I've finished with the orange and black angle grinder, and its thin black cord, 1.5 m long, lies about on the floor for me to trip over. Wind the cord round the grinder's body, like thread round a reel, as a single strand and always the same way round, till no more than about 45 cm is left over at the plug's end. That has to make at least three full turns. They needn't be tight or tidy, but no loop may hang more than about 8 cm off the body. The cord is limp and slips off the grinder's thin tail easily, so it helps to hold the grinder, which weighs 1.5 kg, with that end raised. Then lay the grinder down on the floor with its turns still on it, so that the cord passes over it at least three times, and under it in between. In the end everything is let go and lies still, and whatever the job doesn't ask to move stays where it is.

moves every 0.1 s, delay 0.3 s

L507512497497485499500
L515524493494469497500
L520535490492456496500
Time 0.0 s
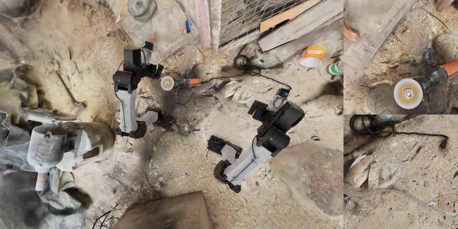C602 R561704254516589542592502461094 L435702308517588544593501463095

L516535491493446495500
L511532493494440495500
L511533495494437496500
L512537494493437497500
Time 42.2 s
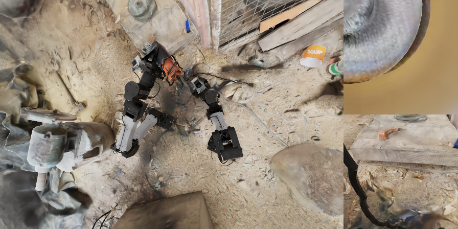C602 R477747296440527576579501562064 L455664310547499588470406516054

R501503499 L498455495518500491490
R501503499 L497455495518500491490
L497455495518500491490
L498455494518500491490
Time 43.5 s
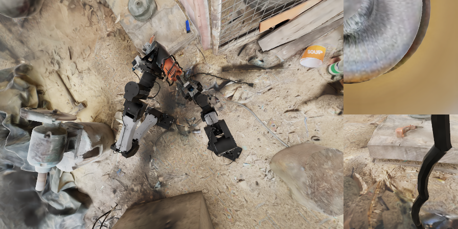C602 R465754294437526574576502564071 L455664310547499588470406516054

R497502507501501501460 L498457495518500491490
R498502506500501500466 L498457495518500491490
R497502506500501500484 L497457495518500491490
R497501505 L497457495518500491490
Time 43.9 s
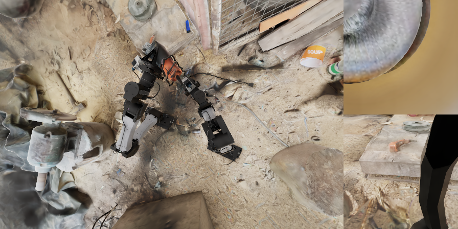C602 R462750300439520576578501563024 L455663310547499588469406515054

R497501505 L497457495518500491490
R497501505 L498457495518501491490
R497501505 L498457495518501491490
R497501505 L498457495518500491490
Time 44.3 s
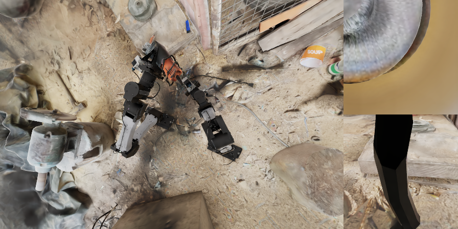C602 R462750300439520577579501562004 L455663310547499588469406515054

R497502505 L498457495518500491490
R498503503 L497458495517500491490
R499503501 L497458495517500491490
R500502500 L498458495517500491490
L498458495517500491490
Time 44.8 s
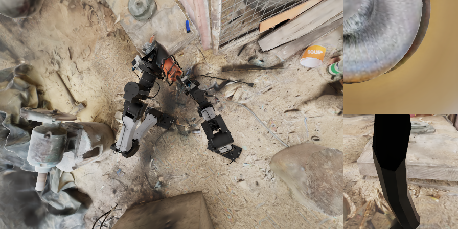C602 R462750301439520577579501562004 L455663310548499588469406515054

L497458495517500491490
L497458495517500491490
L498458495517500491490
R507494494510498488496 L498458495517500492490
R514488488520497476496 L498458495518500492490
R520482482529496465496 L497458495518500492490
R525475480534496459496 L498458495518500492490
R525470482537496457496 L498458495518500492490
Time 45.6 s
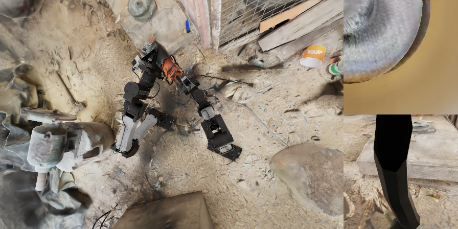C602 R462750301439520577578499562004 L455663310548499588469406515054

R525470483538496456496 L498458495518500493490
R524465480536498456496 L497458495519500494490
R523460477533500456496 L497458495519499495490
R519446473531503458496 L498458495520499496490
